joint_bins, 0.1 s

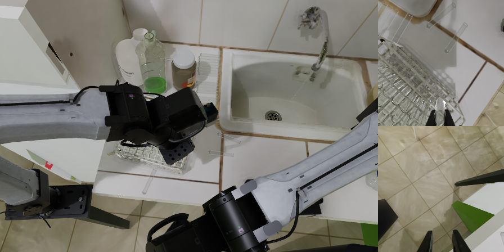R joints 114 78 55 -41 -4 -24, -141 -21 122, -24 37 -89, 67 73 12, 23. L joints -75 93 70 -45 -3 -11, 104 -47 118, 14 -34 -93, -90 -43 2, 10. Camera -113 -43 685, 43 -3 -90, -4 -100 1

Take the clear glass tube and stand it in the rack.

128 128 128 128 128 128 62 128 124 121 135 127 128 0
